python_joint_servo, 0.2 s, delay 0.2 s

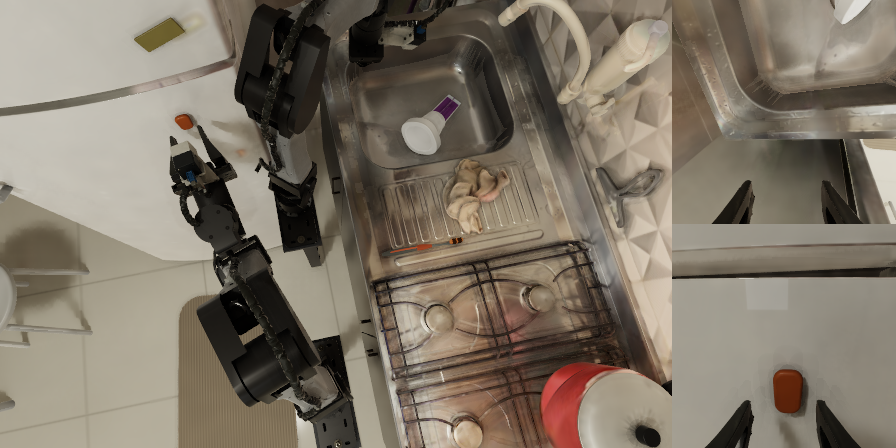R joints 110 110 45 76 8 -2, -150 282 308, -21 96 18, 98 21 1, 46. L joints 49 93 72 -58 -8 60, 201 462 213, 3 24 -97, -18 -95 -24, 49. Camera 39 -69 940, 5 23 -97, 98 -19 0
right.servo_j([1.912, 1.921, 0.780, 1.331, 0.131, -0.030])
right.gripper.move(0.046)
left.servo_j([0.847, 1.616, 1.258, -1.016, -0.139, 1.047])
left.gripper.move(0.049)

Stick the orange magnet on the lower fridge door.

right.servo_j([1.912, 1.923, 0.776, 1.344, 0.135, -0.031])
